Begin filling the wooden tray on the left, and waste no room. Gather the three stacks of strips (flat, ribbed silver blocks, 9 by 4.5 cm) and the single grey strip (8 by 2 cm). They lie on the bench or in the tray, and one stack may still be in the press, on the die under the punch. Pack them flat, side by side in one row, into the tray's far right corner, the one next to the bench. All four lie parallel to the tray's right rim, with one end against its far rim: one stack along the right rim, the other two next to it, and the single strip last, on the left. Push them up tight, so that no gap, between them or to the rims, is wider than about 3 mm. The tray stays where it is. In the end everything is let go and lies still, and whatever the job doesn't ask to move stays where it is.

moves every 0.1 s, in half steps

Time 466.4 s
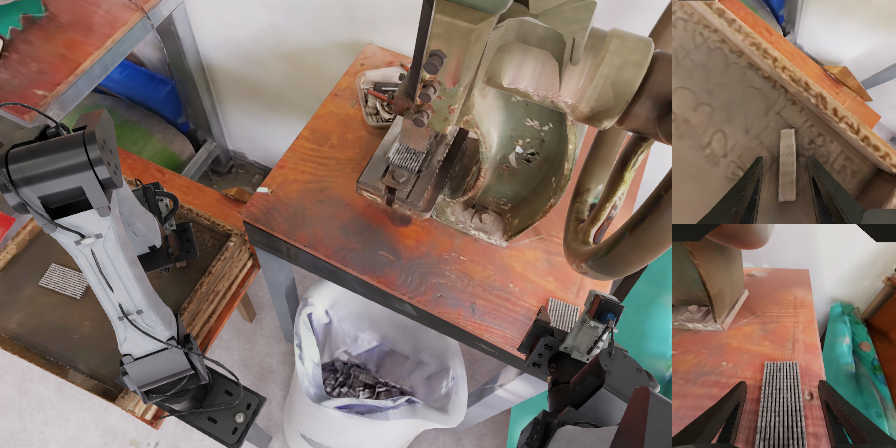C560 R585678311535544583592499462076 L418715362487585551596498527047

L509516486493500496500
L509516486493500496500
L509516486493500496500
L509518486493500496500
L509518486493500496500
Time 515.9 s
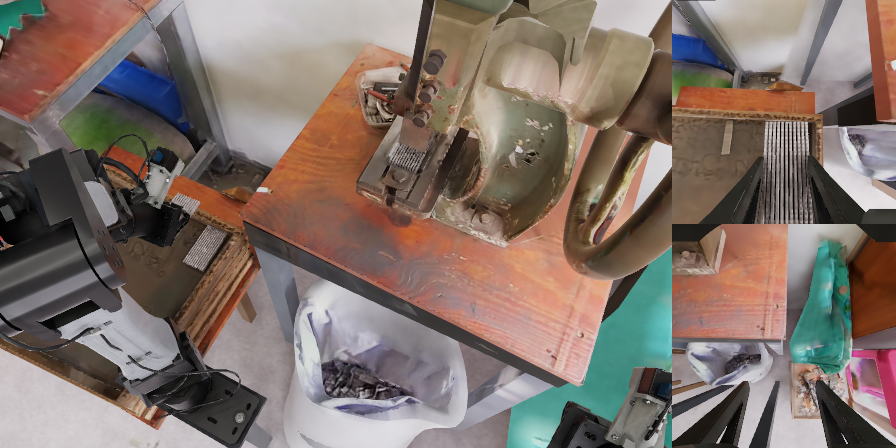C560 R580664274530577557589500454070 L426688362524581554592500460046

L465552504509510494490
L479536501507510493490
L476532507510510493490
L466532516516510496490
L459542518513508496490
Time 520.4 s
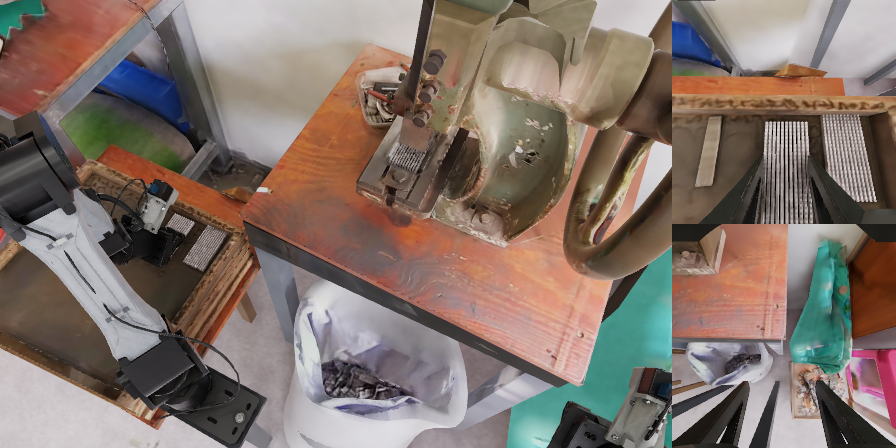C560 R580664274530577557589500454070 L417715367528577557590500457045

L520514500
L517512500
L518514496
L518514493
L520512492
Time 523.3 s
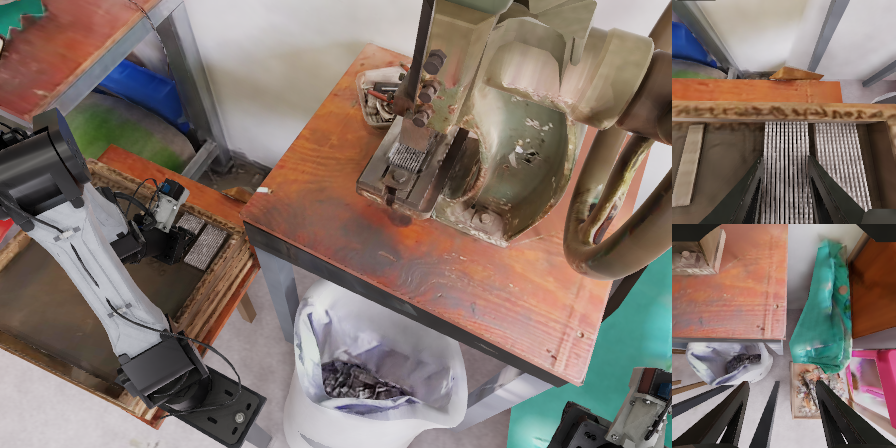C560 R580664274530577557589500454070 L421717369528577557590499457045

L503504492
L500504494
L499502496
hold
hold
L497502497499500501514
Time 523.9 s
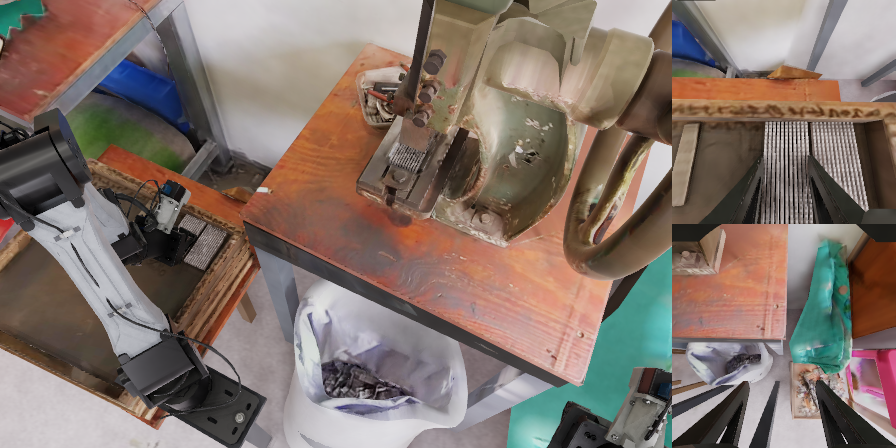C560 R580664274530577557589500454070 L422717368528577557590498457047

L497504497499500501512
L493490507504500504508
L487476515507500507500
L489464511506500506500
L490450510506500506500
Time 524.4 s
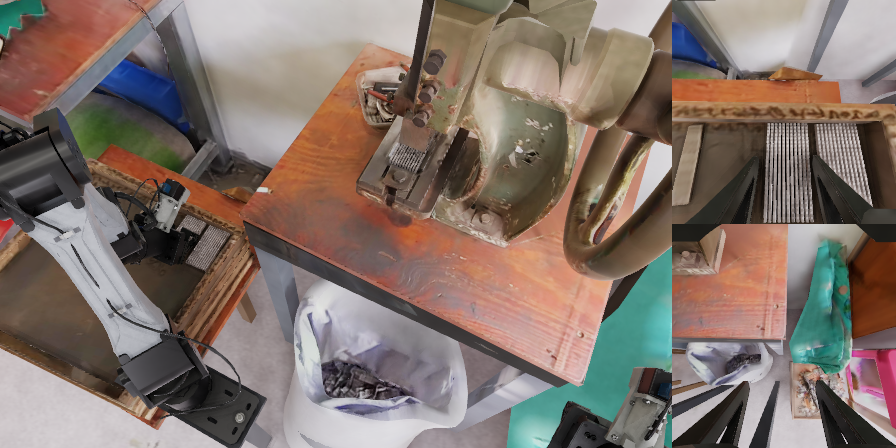C560 R580664274530577557589500454070 L422715369528577557590499457057

L499430501503500503500
L509418492500500500500
L528396489506500497500
L544380494513502499500
L555370494517502497500
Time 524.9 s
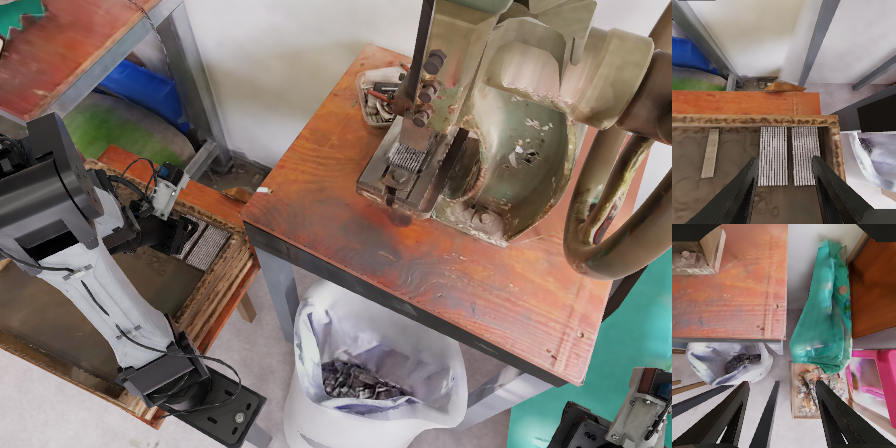C560 R580664274530577557589500454070 L428698366530576557590498455057

L561370494518500493500
L568378490519498490507
L578384486517498489507
L591396484519498488506
L595406486519496488500
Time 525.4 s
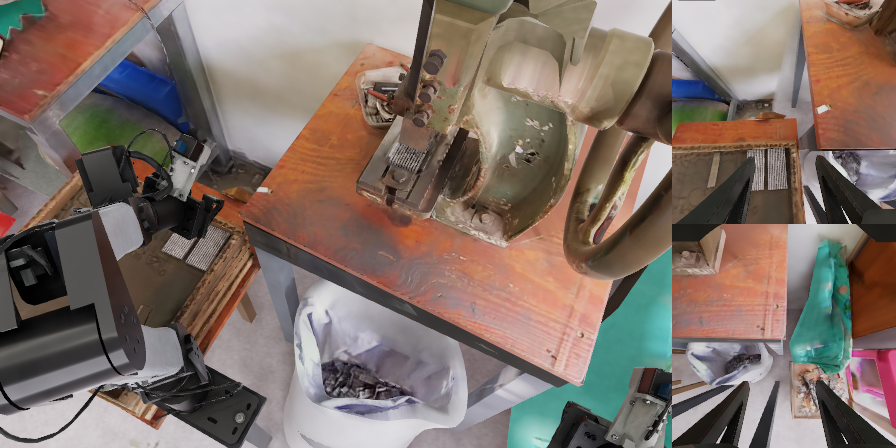C560 R580664274530577557589500454070 L445672364536565567587502451065

L587432483513492487505
L571450484509488489500
L560464487506486489500
L530476493504484493500
L531476498506484494500
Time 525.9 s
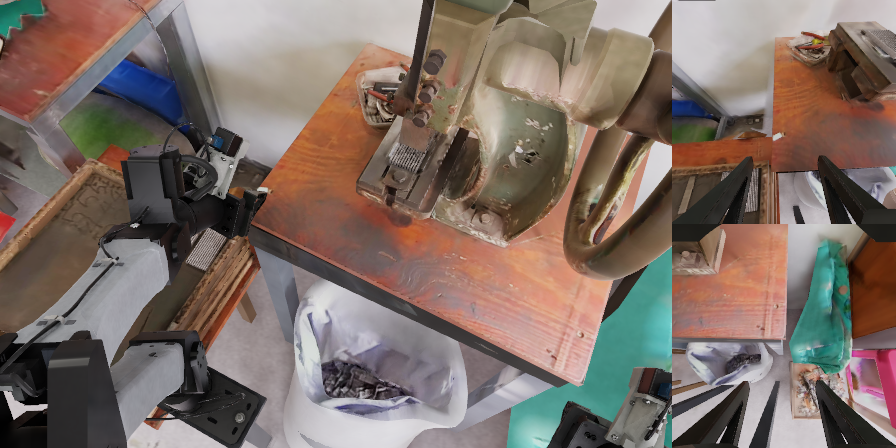C560 R580664274530577557589500454070 L463662360542557571586499449069

L541474496507484496500
L557468495511486495500
L528476500510482496500
L527480502509480497506
L535478502510482496506
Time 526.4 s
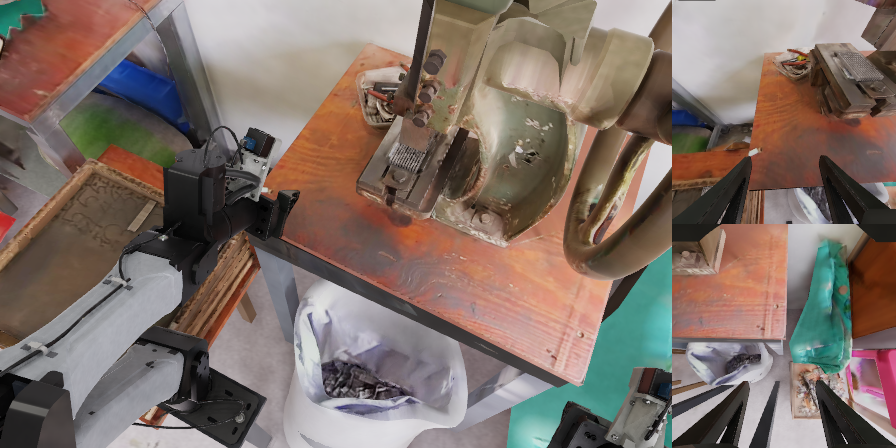C560 R580664274530577557589500454070 L477657358546550573585498448073

L551470501514484495500
L523480506509480497500
L523486506507480499500
L535482510511480497500
L530480510511484497500
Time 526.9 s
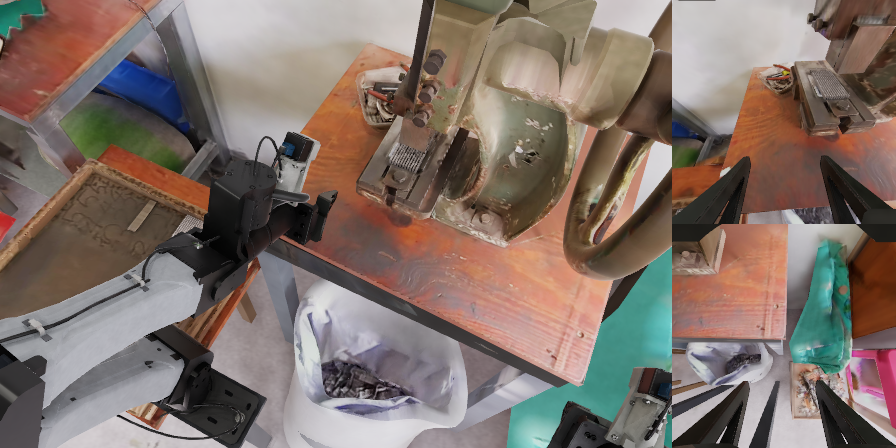C560 R580664274530577557589500454070 L491654356548544576585499447074

L531482515511480497500
L544474519514482495500
L534476517511484497500
L536474523513482496500
L551466526517482492500
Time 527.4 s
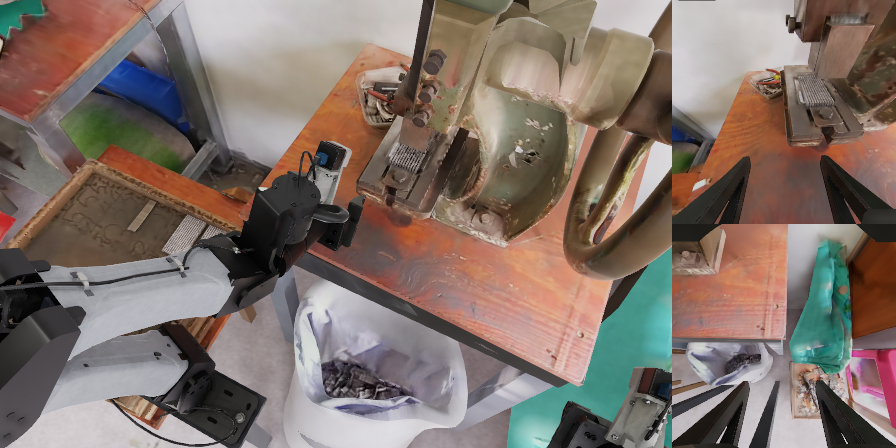C560 R580664274530577557589500454070 L502655356548540578586500448074

L539470523514484495500
L536478526513484496500
L542474532514484495500
L536476529511488495500
L528478529510488496500
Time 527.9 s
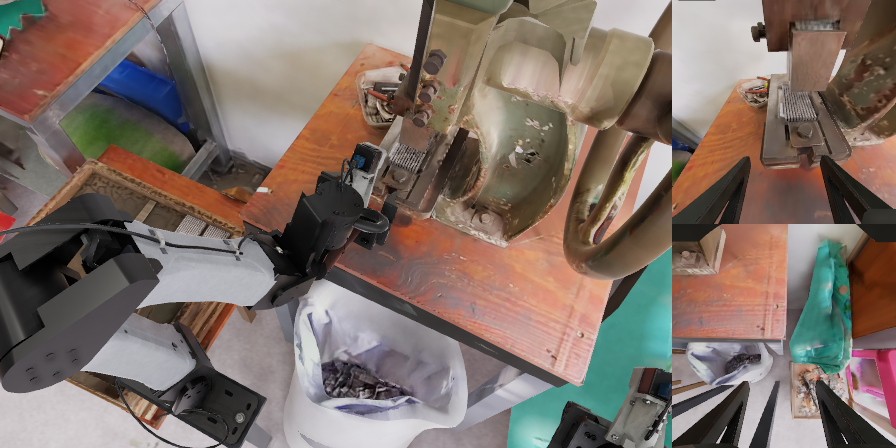C560 R580664274530577557589500454070 L512656358547536581586501450074

L525476531509488494500
L521474527507488496500
L518476527507490496500
L518476530507490496500
L521480530507490496500
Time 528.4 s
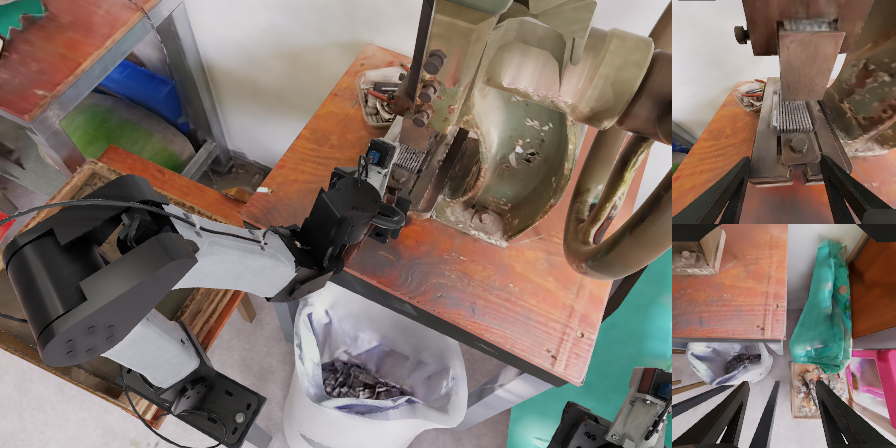C560 R580664274530577557589500454070 L517657360546535582587500451074

L514478526507492496500
L511476523507492496500
L511476523506492497500
L514476526506492497500
L514478526506492497500
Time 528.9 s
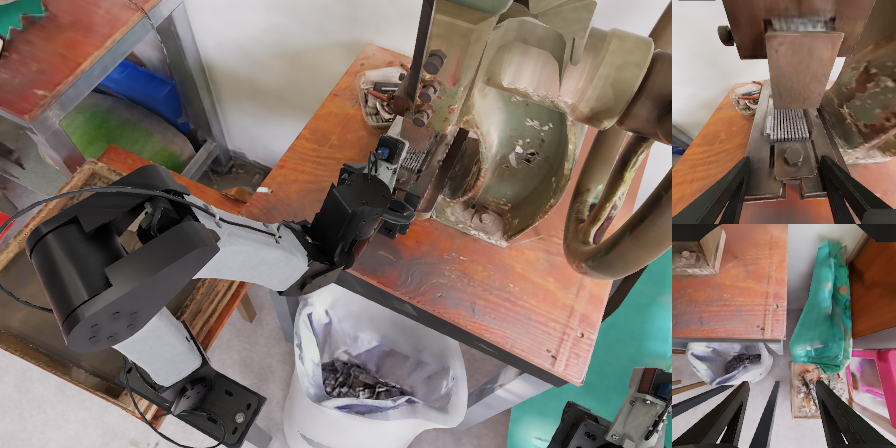C560 R580664274530577557589500454070 L520657362546534582587500451074

L512480524506492497500
L507480521506492497500
L504480518507492499500
L500480517507492499500
L498480516507492499500
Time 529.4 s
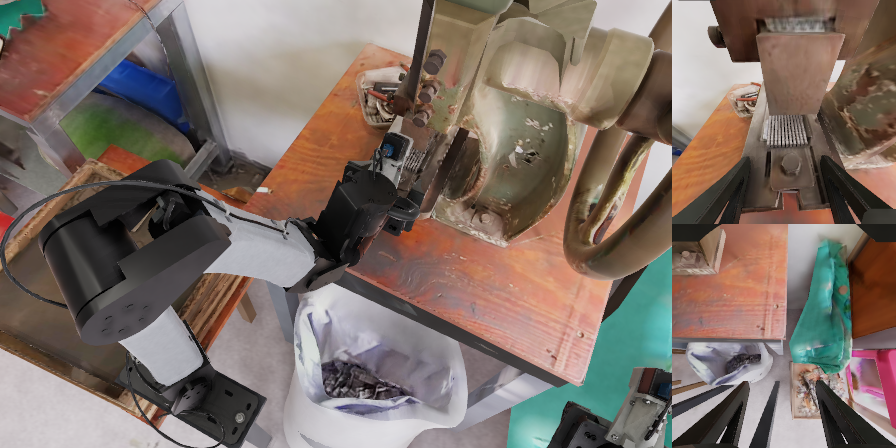C560 R580664274530577557589500454070 L522657363546534582587500451074

L500480514504492499500
L498480516504492499500
L498480516507492499500
L498480516507492499500
L498480516506492500500
L497480514504492499500
L497480514504492499500
L498480513506492500500
L498480513506492500500
L497480514506492500500
L497480514504492499500
L497480514504492499500
L498480516504492499500
L497480514506492500500
L497480514504492499500
L497480514504492499500
L498480516504492499500
L498480516506492500500
L498480516506492500500
L497480514506492500500
L498480516504492499500
L497480514504492499500
L501478518506492500500
L504478524506490500500
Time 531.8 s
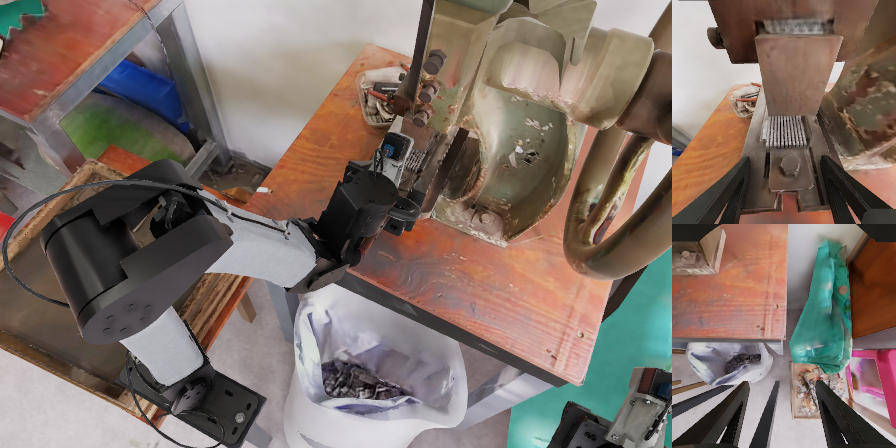C560 R580664274530577557589500454070 L522657364546533582587500451074

L507478527507488499500
L505480528506488500500
L505480528506488500500
L505476528507488499500
L504480530507488499500
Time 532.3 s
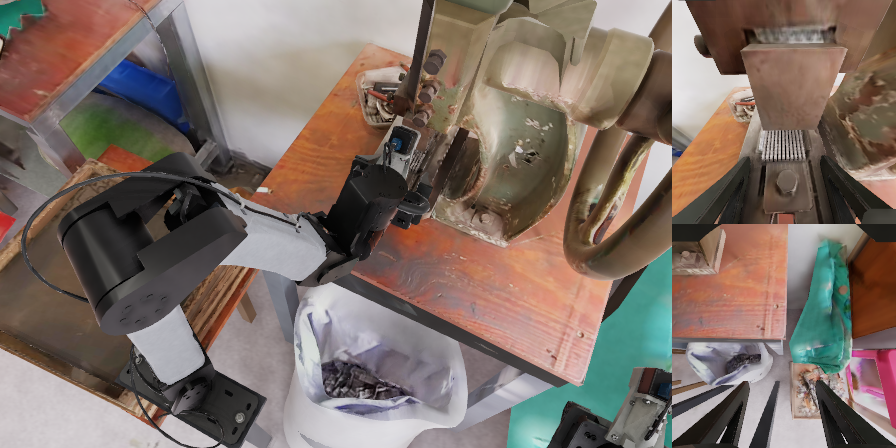C560 R580664274530577557589500454070 L524656366544532584588500453074

L504480530508486500500
L504478530507486499500
L502478528507486499500
L502478528507488499500
L504478527507488499500
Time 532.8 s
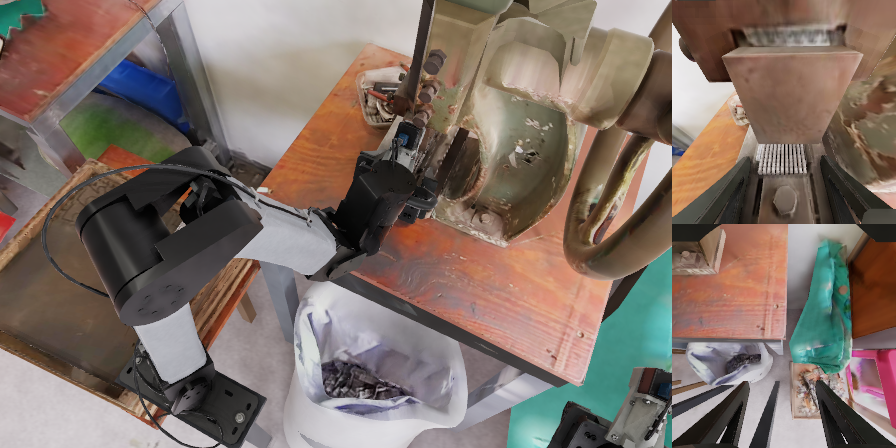C560 R580664274530577557589500454070 L526656369542532585590501456074

L502478525507488499500
L500478523506488500500
L497480520506490500500
L497478520506490500500
L497478520506492500500
L498478518506492500500
L498478518506492500500
L497478520507492499500
L497480520506490500500
L498480518506492500500
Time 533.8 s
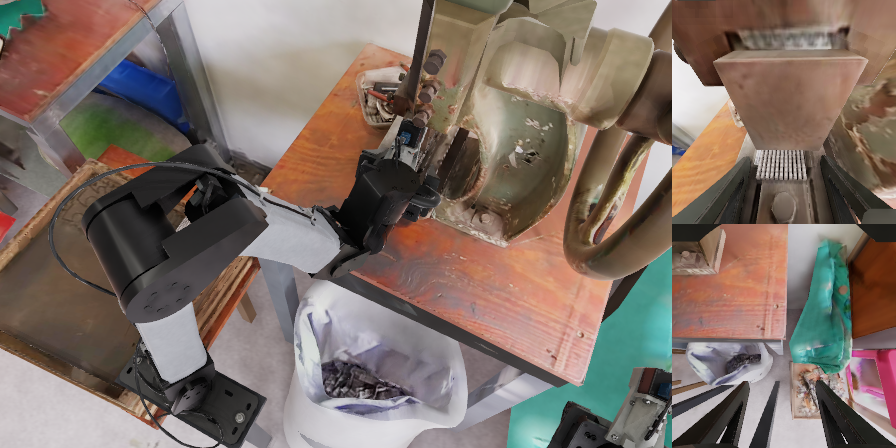C560 R580664274530577557589500454070 L527656370541531586590501457074

L497472520506492497461
L495464521507492496461
L494464523507492496482
L497466520509492497486
L498464518509492497486
L497466520509492497486
L497464520507492496490
L497466520509492497490
L497466520509492497490
L497466520509492497490
L497466520509492497490
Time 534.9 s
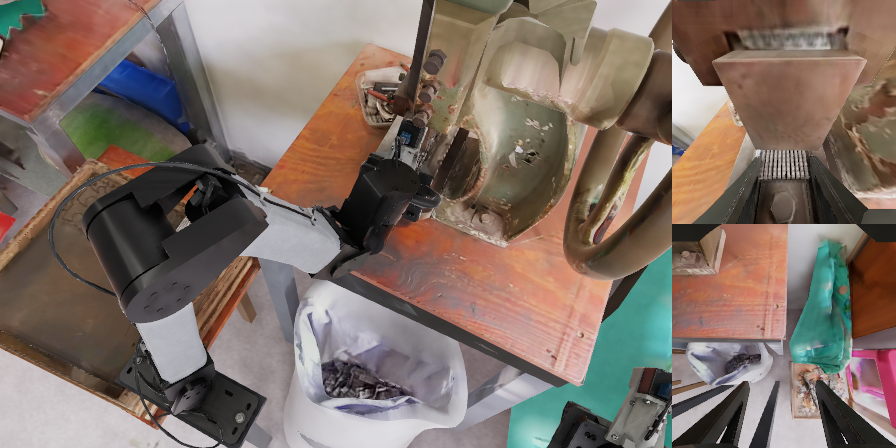C560 R580664274530577557589500454070 L527656370541531586590501457051

L495468518509492497514
L494472517507492499507
L495468518507492496500
L495464518509492494500
L495464518509492494500
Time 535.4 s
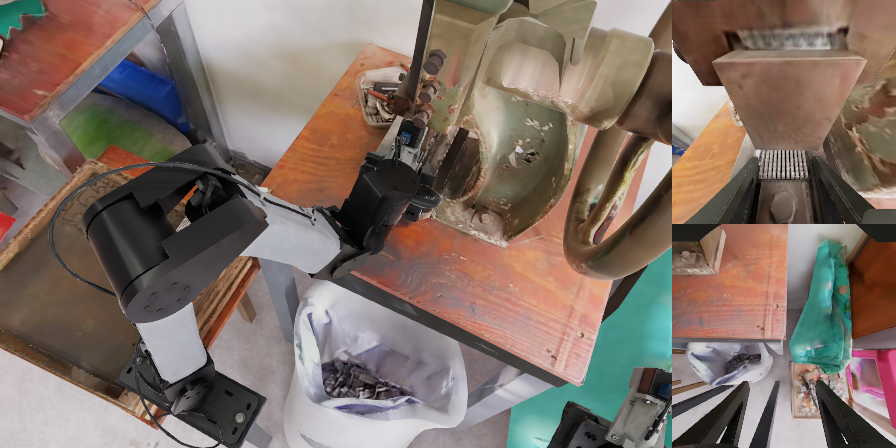C560 R580664274530577557589500454070 L527656370541531586590501457058

L495464518509492494500
L495464518509492494500
L495464518509492494500
L495464518509492494500
L495464518509492494500
L497466517509492494500
L497466517509494494500
L498468516507494496500
L498468516507494496500
L497472514507494496500
L493478513506494497500
L490482510504494499500
L489488508504494499500
L487492507504494501500
L484492507504494499500
L483492505506494497500
L483492505504494499500
L484496504503494500500
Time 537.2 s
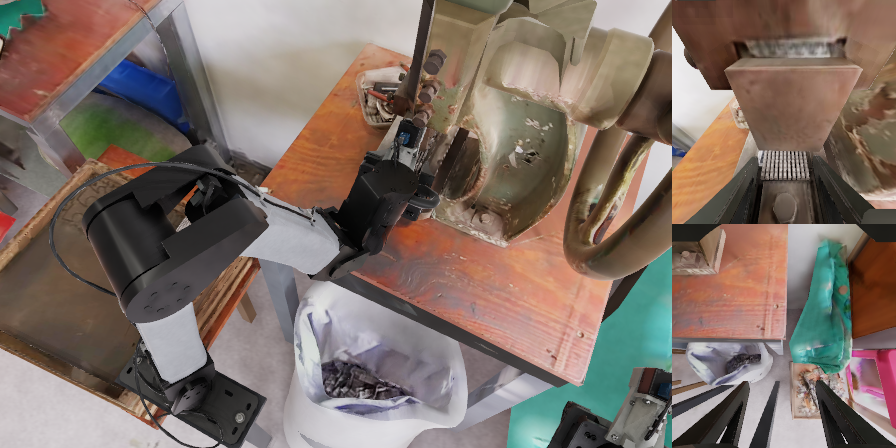C560 R580664274530577557589500454070 L526656370541530586590501457058

L484496504503494500500
L484496504
L484498504
L486498503
L486498503
L486498503
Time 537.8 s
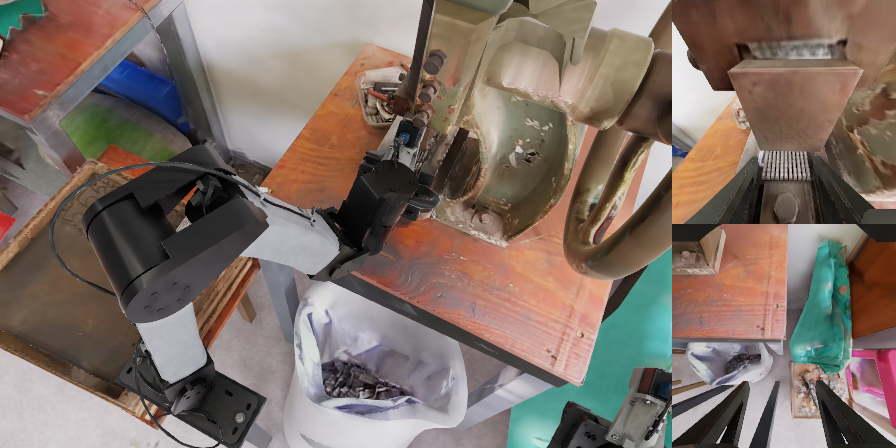C560 R580664274530577557589500454070 L526655370540529587590501457058

L486500503500496500478
L484504501499496501478
L482504504500494503486
L482504504500494503486
L482504504500494503486
L482504504500494503490
L482504504500494503490
L482504504500494503490
L482504504500494503490
L482504504500494503490
L480506503499494504509
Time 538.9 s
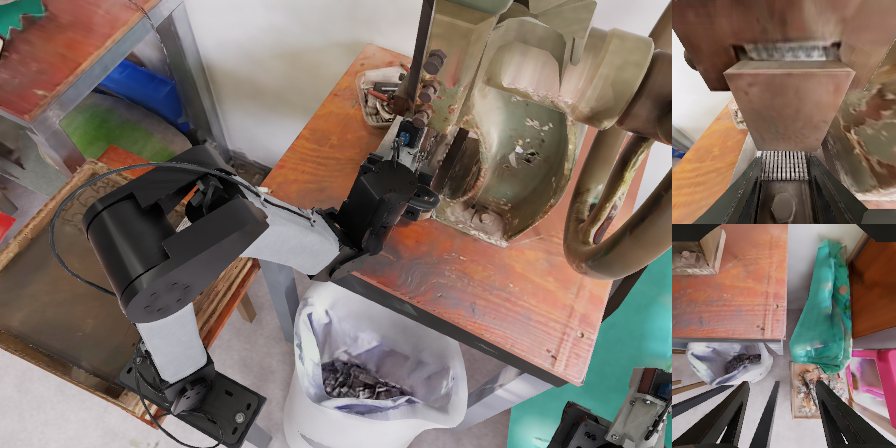C560 R580664274530577557589500454070 L527655369541529586590501457051

L482508501499494504500
L482508498499494504500
L480512494499496504500
L479512493497496506500
L479514490497496506500
L480516488497496506500
L479516487498496507500
L478516486498498507500
L478516483498498507500
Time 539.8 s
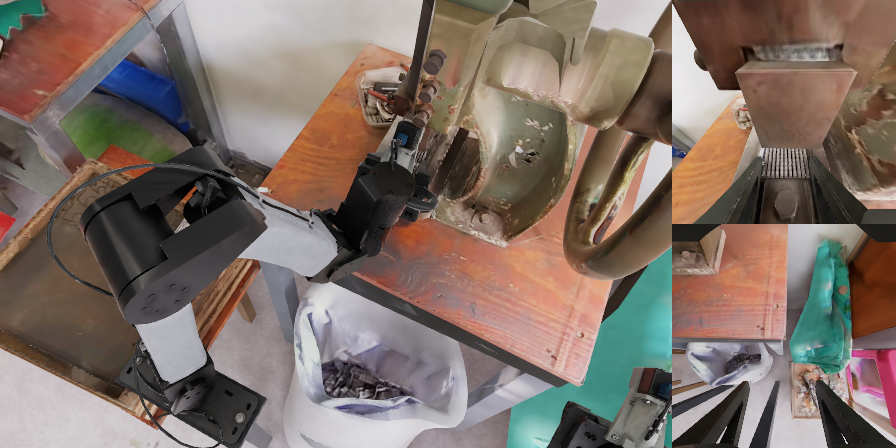C560 R580664274530577557589500454070 L525655369540528587591501458050

L483516483497498506500
L492514483497502506500
L492512486497502506500
L490512487497502506500
L492512486497502506500
L493514487497502506500
L493514487497502506500
L492514489497502506500
L493514487497502506500
L493514487497502506500
L493514487497502506500
L493514487497502506500
L493514487497502506500
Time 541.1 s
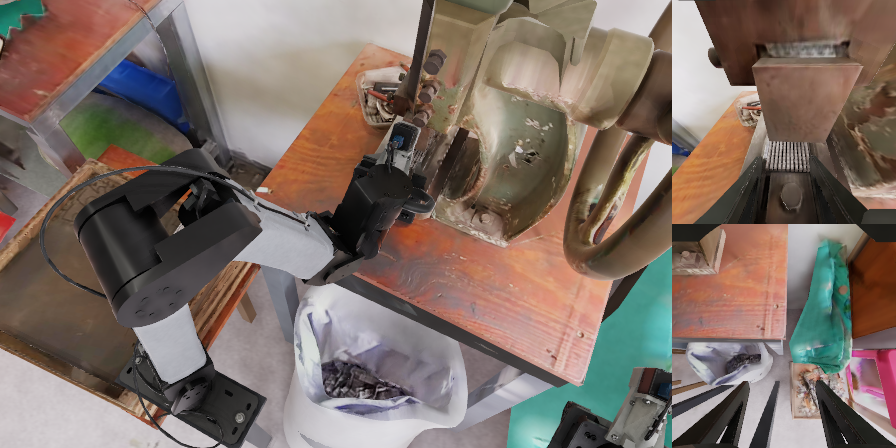C560 R580664274530577557589500454070 L524655368540528587591501458050

L493514490497502506500
L494512494
L497510494
L499510496
L499510496
L499510496
L499510496
L499510496
L499510496
L500508497
L500508497
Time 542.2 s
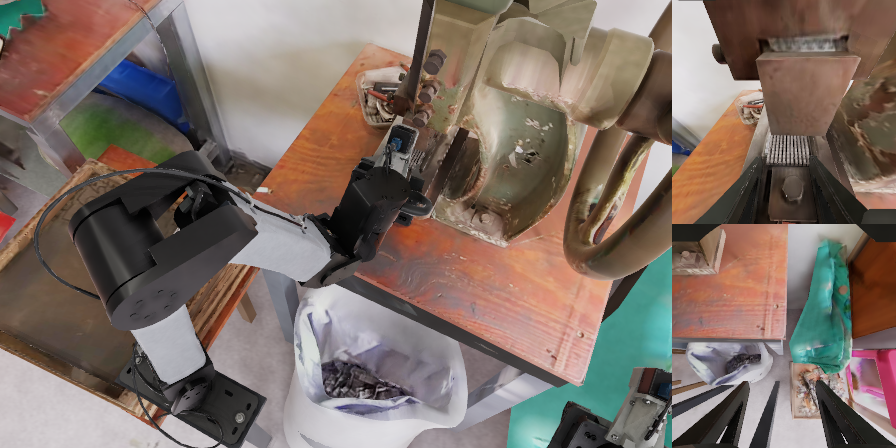C560 R580664274530577557589500454070 L523656368540529587591502458050

L499508499
L499508499
L499508499
L503502500499500501514
L507498502500500500506
L510488504501500496500
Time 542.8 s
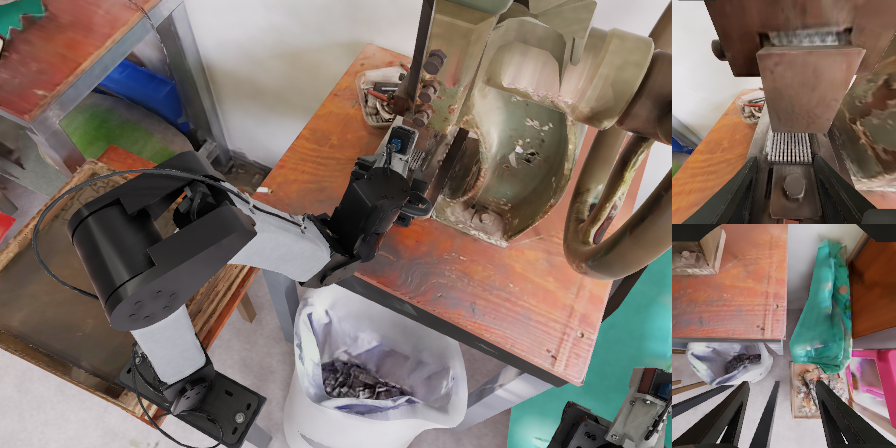C560 R580664274530577557589500454070 L523656368539530587591503459058

L515482507503502494500
L518482507503502494500
L521482510503502494500
L524484513503502494500
L527484516503502494500
L525484515503502494500
L524488513503502494500
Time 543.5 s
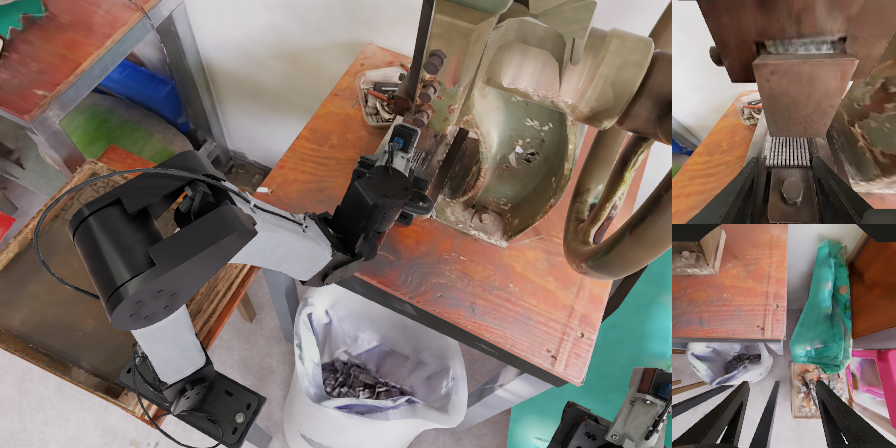C560 R580664274530577557589500454070 L523655368539529587591503458056

L522490512
L522490512
L521488510502500493500
L521486510502500493500
L522486512502500493500
L522486512502502493500
L522486512502502493500
L521486510502502493500
L521486510502502493500
L521486510502502493500
L521486510502502493500
L521486510502502493500
